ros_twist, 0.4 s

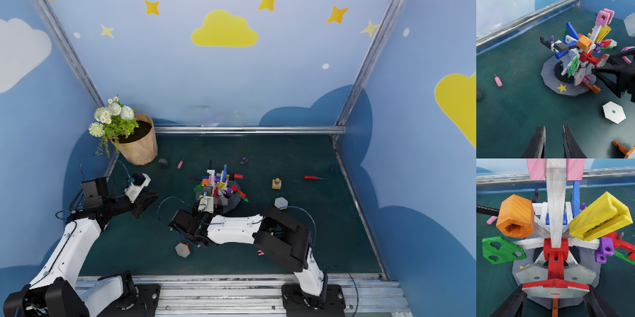R 297 42 120, 90 -11 -43, -13 -99 -2, 53. L 286 238 189, 59 -65 -47, -74 -67 0, 19. Camera -122 -54 889, 63 0 -77, 0 -100 0

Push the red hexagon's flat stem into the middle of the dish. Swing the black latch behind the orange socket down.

right_twist: {linear: {x: 0.001, y: 0.000, z: 0.002}, angular: {x: 0.01, y: 0.00, z: -0.01}}
right_gripper: {position: 0.012}
left_twist: {linear: {x: 0.000, y: 0.000, z: 0.000}, angular: {x: 0.00, y: 0.00, z: 0.00}}
left_gripper: {position: 0.018}
